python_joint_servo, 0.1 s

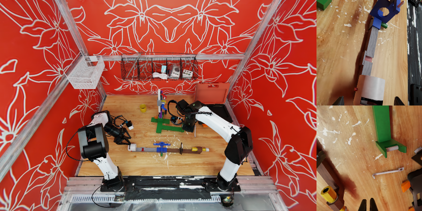R joints 36 102 93 -77 8 -36, 293 -126 148, 14 -8 -99, 93 -33 16, 3. L joints 16 102 68 -86 39 96, 233 258 103, -20 -71 -67, -89 -16 44, 59. Camera -138 59 881, 65 1 -76, 0 -100 -1
right.servo_j([0.628, 1.786, 1.616, -1.343, 0.147, -0.623])
right.gripper.move(0.003)
left.servo_j([0.287, 1.787, 1.191, -1.494, 0.682, 1.682])
left.gripper.move(0.059)

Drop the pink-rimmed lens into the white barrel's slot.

right.servo_j([0.434, 1.808, 1.643, -1.311, 0.083, -0.453])
right.gripper.move(0.002)
left.servo_j([0.287, 1.785, 1.191, -1.494, 0.682, 1.682])
left.gripper.move(0.060)
